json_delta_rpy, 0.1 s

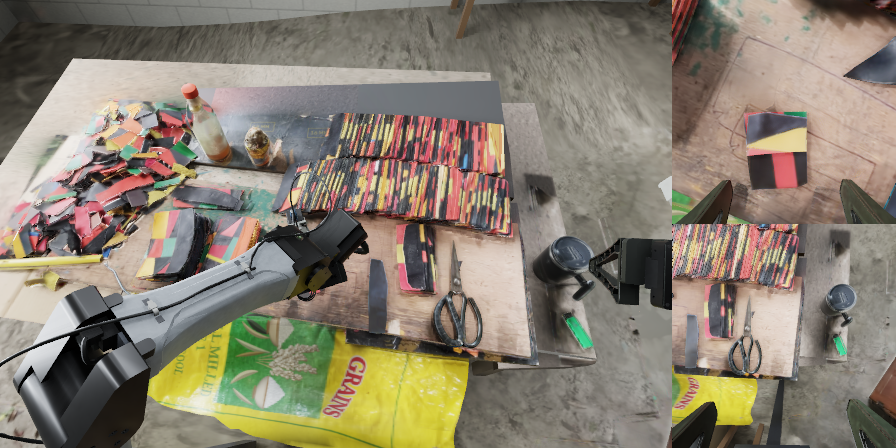R 280 -350 314, 47 2 -88, 1 -100 -2, 92. L 350 68 60, 35 9 -93, 35 -94 3, 77. Camera 100 0 700, 49 3 -87, 6 -100 0

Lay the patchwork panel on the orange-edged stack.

{"left": {"position": {"x": -1.6, "y": 1.4, "z": -3.4}, "rotation": {"roll": 0.5, "pitch": 0.4, "yaw": 0.2}, "grip": 0.85}}
